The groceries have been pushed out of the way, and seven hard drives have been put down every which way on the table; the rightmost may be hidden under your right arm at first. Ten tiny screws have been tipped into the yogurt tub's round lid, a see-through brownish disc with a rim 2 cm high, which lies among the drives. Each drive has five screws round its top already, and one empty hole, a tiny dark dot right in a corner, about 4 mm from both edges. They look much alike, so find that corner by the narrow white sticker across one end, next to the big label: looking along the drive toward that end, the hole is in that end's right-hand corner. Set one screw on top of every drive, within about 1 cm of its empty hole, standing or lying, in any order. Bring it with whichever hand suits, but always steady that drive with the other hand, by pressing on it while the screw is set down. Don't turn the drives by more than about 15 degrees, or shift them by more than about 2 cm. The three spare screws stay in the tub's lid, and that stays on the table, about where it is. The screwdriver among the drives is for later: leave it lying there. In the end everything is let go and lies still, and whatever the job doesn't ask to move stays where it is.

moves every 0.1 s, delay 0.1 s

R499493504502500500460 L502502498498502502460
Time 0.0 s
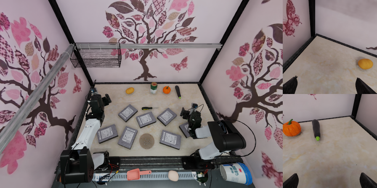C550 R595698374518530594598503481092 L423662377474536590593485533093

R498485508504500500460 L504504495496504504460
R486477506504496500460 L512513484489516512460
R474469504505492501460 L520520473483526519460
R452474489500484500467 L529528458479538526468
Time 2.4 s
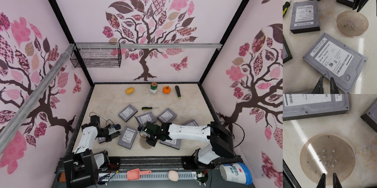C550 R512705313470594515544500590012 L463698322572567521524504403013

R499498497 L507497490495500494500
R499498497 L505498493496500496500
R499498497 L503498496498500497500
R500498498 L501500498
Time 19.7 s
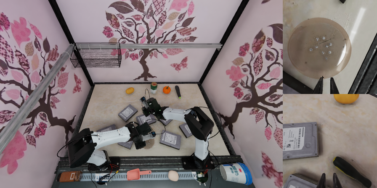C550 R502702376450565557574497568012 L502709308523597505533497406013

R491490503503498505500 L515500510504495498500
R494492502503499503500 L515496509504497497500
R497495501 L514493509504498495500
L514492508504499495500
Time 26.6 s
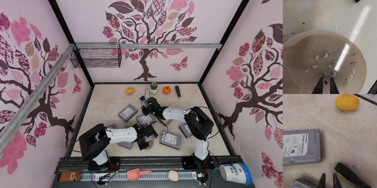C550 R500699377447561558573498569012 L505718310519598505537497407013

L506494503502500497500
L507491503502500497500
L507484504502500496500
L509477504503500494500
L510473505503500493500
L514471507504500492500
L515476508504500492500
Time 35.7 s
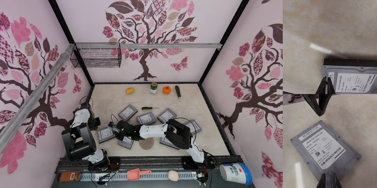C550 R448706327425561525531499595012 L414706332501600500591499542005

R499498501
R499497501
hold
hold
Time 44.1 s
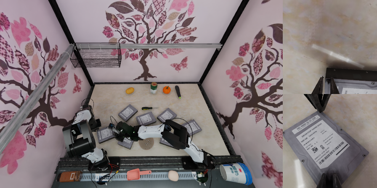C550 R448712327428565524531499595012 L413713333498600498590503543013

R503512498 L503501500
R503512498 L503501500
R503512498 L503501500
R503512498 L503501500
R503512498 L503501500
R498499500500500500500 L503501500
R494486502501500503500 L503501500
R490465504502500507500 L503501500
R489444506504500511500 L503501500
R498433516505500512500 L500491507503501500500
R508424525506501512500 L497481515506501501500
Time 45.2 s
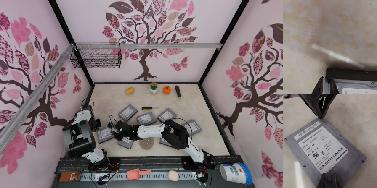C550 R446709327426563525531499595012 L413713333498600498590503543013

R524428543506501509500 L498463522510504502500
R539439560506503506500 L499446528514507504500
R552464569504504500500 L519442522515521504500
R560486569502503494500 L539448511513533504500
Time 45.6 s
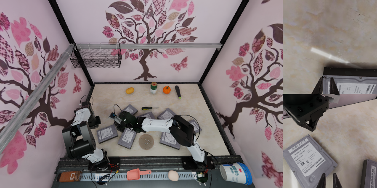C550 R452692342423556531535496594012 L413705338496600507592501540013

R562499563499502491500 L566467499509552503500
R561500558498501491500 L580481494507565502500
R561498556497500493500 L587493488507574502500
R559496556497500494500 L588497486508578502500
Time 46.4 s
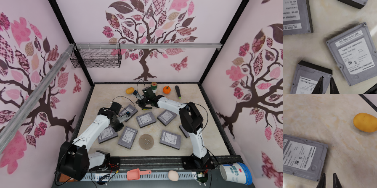C550 R491695388437567539548494588012 L465697332516598515557503418013

R522511512494498497500 L594499481513572495500
R509503503496497499500 L595500480511567494500
R501499497498496501500 L591501480509558494500
R499498496498497501500 L587505480506551494500
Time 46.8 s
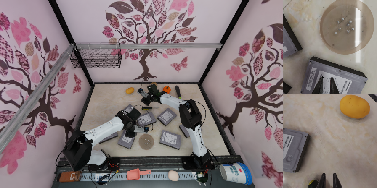C550 R499700395441572537549496587012 L493702321524597502486506401013

R499497496499497501500 L570509484503539496500
R499497496 L557510487501530498500
R499496497 L538507495501519498500
R499496497 L525505499500512498500
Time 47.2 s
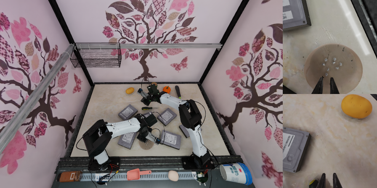C550 R499700395441572536548496588012 L512709314521597491448504415013

R499496497 L515502502500506498500
R500496498 L511500503500504498500
R500496498 L512495504501503497500
R499496499 L512492504501502496500
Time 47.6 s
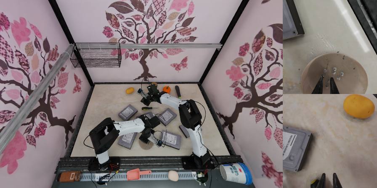C550 R499701394440572534547497588012 L514713312518598488443500418013

R499496500 L512490504501502496500
R500496501 L512490504501502496500
R500496501 L512490504501502496500
R500497500 L511491504501502496500
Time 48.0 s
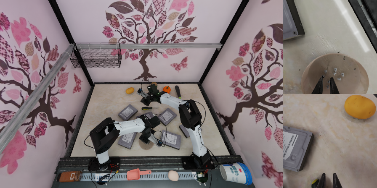C550 R498700394439572534546498589012 L514713313518598488443501418013

R500497500 L509493503501502497500
R500497500 L505496501
R501497500 L502499500
R500497500
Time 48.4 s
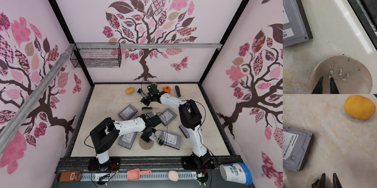C550 R498700394439572534546498589012 L517711314521597489442503419013

R500498500
R500498500
R501498501
R501498501
R500498500
R500498500
R500498500
R501498500
R500498500
hold
hold
R501498500
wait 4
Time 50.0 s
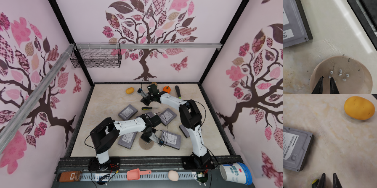C550 R498699394439572534546497589012 L517711314521597489441503419013

hold
R500502500
R500502500
R500502500 L499504499
R501502500 L498508498499500501500
R500502500 L496512497498500503500
R500502500 L494516496498500503500
R500502500 L494516496498500503500
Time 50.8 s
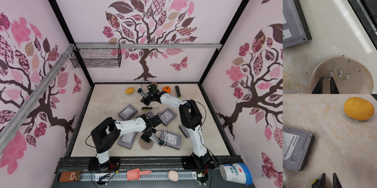C550 R498699394439572534546497589012 L517712314520597488441502419013

L494516496498500503500
L493516495498500504500
L492515495498500504500
L492513495498500503500
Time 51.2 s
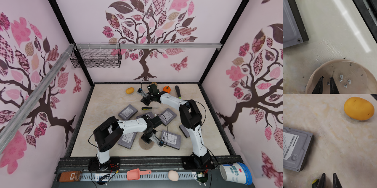C550 R498699394439572534546497589012 L517715313518597487441500419013

L492511496498499503500
L492509496498499502500
L492508496
L492507496
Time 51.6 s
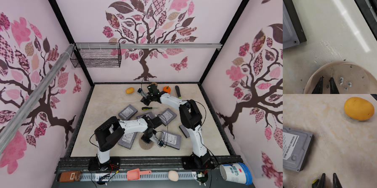C550 R498699394439572534546497589012 L517717313518597486441500419013

L492507496
L492507496
L492507496
L493505498
L497502500
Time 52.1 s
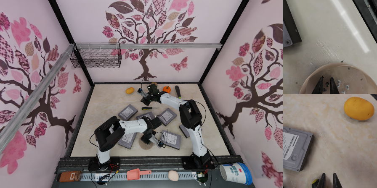C550 R498699394439572534546497589012 L516718312518597485441499420013

L497502500
L497501500500500502488
L497501500500500502488
L495501499
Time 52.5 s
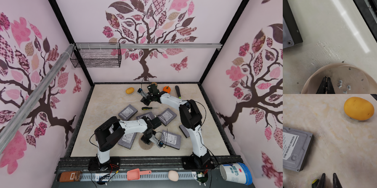C550 R498699394439572534546497589012 L517718312518597486441499420004

L495501499
L496501499
L496501499
L496501500
L496501500
L496501500
L496501499
L496501499500500502514
L496501499500500502510
L496501500500500502507
L499501502
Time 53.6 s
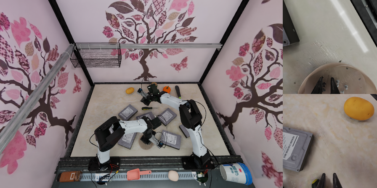C550 R498699394439572534546497589012 L516718312517597484441498420014

L499501501
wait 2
L498497502
L497492502502499500500
L499486503503499498500
L501479503503500497500
L504475502503500495500
L509472503503500493500
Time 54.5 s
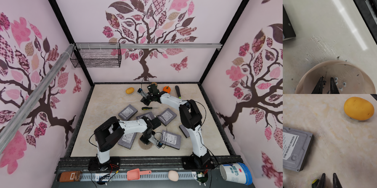C550 R498699394439572534546497589012 L514718312514598486441496419013

L512474504503500491500
L513478504503500491500
L514480504503500491500
L515481504503500492500
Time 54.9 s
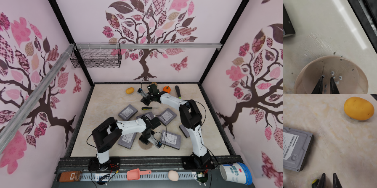C550 R498699394439572534546497589012 L513715312513598486441497419013

L514482504503500492500
L514482505502500492500
L514483505502500492500
L512488504501500493500
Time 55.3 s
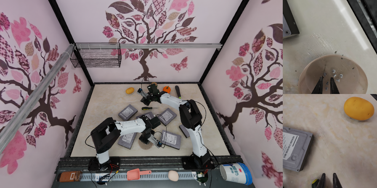C550 R498699394439572534546497589012 L514713312516598488441500419013

L508494500500500496500
L505498499
L504500499
L503500500
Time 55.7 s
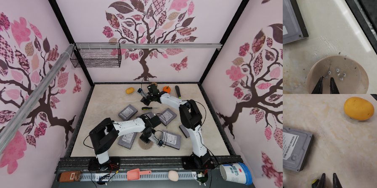C550 R498699394439572534546497589012 L515711313519598489441502419013

hold
hold
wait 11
L497506500
L496509500500500502500
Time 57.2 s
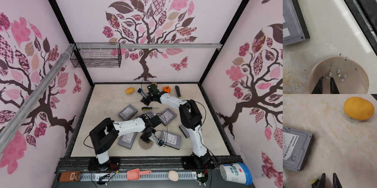C550 R498699394439572534546497589012 L516711313520597489441503419013

L494513499500500503500
L491517497500500505500
L489518497499500506500
L488520497499500506500
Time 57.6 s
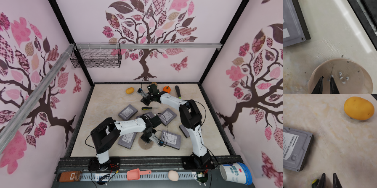C550 R498699394439572534546497589012 L517712313520597488441502419013

L488518497499500506500
L488516497500500505500
L489512497500500505500
L489511498500500504500
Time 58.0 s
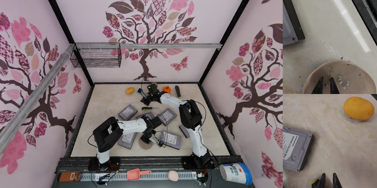C550 R498699394439572534546497589012 L516716313518598487441500419013

L490510498500500504500
L490509498500500504500
L490508497500500504500
L489508497500500504500
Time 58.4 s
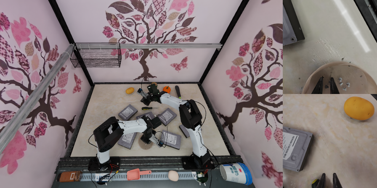C550 R498699394439572534546497589012 L516716313518598487441500419013

L489508497500500504500
L491506498500500504500
L494503499
L496502500
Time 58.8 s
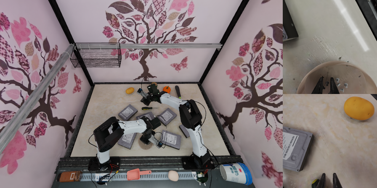C550 R498699394439572534546497589012 L515718312516598487442499419013

L497502500
L497502500
L497502500
L497501499
L497501499
L497501499
L497501499
L497501499
L498501499
L498501499500500501488
L498501499500500501488
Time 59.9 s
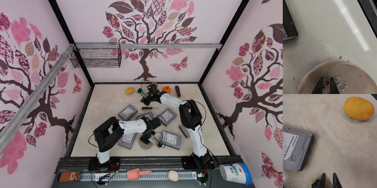C550 R498699394439572534546497589012 L514718313515598488442499419009

L498501498
L498501498
L498501498
L498501498
L498501498
L498501498
L499501498
L499501498
L499501498
L499501498
L499501498
L506491502501500497497
L513481506503500494497
L520462512506499488497
L527443518509498483497
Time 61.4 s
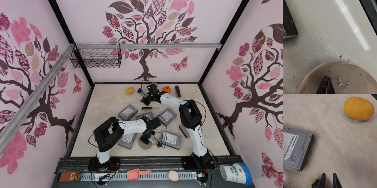C550 R498699394439572534546497589012 L514718313514598488442499419004

L522427529512489479497
L514418539514480476497
L489431553511463478497
L469447563508450480497
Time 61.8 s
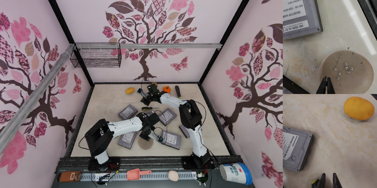C550 R498699394439572534546497589012 L515703319526597499452512413004

L452468569505439482497
L445480570504434482497
L444482573505431480497
L445479576508430478497
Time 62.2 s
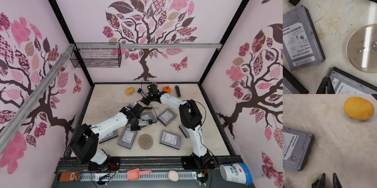C550 R498699394439572534546497589012 L494699337527595517512514402004

R499495501501500501500 L443478575510431478497
R498490501502500502500 L440479573512432478497
R489486496504498503500 L439484567512437480497
R480481490506496504500 L439489563511441482497
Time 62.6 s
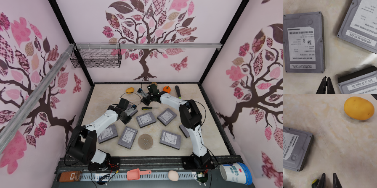C550 R498699394439572534546497589012 L470700355517592535576510436004

R469488478505493504500 L450496553509453486497
R460496466503490503500 L460500544508463489497
R461506461501490501500 L479495536508476492497
R467512463500491500500 L491491531509486495497
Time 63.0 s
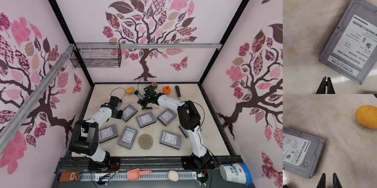C550 R490699388436570531540496592012 L452707363505593537598503479004

R481515476499495499500 L499486529510493496497
R492517487498497499500 L501482529512496497497
R499516496 L502478529513497497497
R501515498498500498500 L502477529513498497497
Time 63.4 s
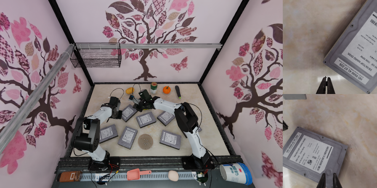C550 R482702379434571525533497594012 L450710363503594534599501487004

R501511498 L502477528513499497497
R501507498 L502477528513499497497
R501504499 L503477528513499497497
R501503499 L503477528513499497497
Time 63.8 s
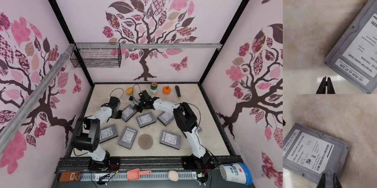C550 R482705379435572524533497595012 L450710364503594534599501488004

R502503499 L503478525512499497497
R502503500 L503483519509500498497
R502503499 L502489511506500499497
R501503499 L502493505503501499497
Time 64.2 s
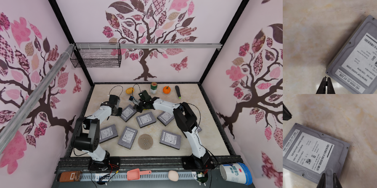C550 R482705379435572524533497595012 L450706370504591542599501489004

R501503499 L501496502
L501496500
L500497500
L501497500
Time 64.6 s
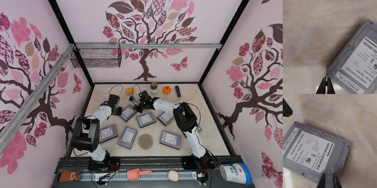C550 R483706379435572524533498594012 L450705370504590544599501489004

hold
hold
hold
hold
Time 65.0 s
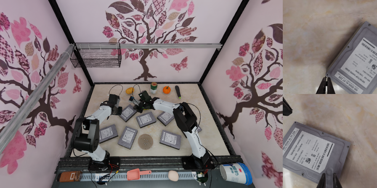C550 R483706379435572524533498594012 L450704371504590544599501489004

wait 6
R501504500 L500501499
R502509500499500499500 L500502500
R502513500498500498500 L501505500498500500497
R501515500497500498500 L501508500
R501515500497500498500 L501511500497500499497
R501511500 L501515500496500499497
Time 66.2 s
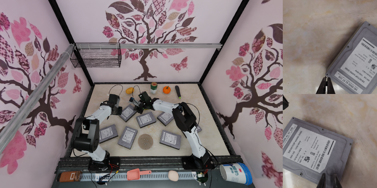C550 R483709378436574523533499594012 L450704371505590544599500489004

R501507500 L501519499495500499497
R501506500499500499500 L500521499494499500497
R501510500498500498500 L500518499495499500497
R502515499497500498500 L500516499496499500497
